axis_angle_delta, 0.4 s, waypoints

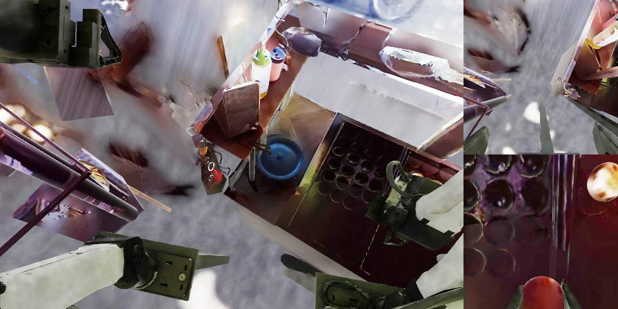R 244 -319 68, 32 -10 -94, -35 -94 -2, 31. L 274 273 581, 45 -2 -90, 1 -100 3, 92. Camera 61 4 829, 36 15 -92, 17 -98 -9

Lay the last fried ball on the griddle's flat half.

right position: 1.5 -6.5 -0.9; rotation: -0.07 -0.03 -1.00 20.9; gripper: 2.9
left position: 0.0 0.0 0.0; rotation: 0.42 -0.68 -0.60 0.1; gripper: 9.2
